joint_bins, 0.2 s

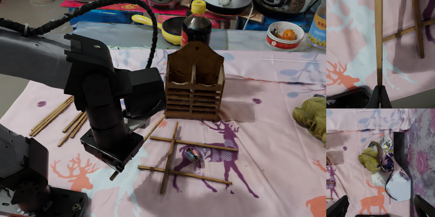R joints -12 78 98 -84 -6 -12, 278 -354 297, 43 0 -90, 1 -100 0, 93. L joints -64 67 42 -62 0 -44, 76 152 71, 2 -5 -100, -35 -94 4, 5. Camera -238 1 554, 71 14 -69, 19 -98 0

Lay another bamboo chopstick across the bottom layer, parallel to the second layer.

128 128 128 128 128 128 255 107 167 157 141 124 105 0
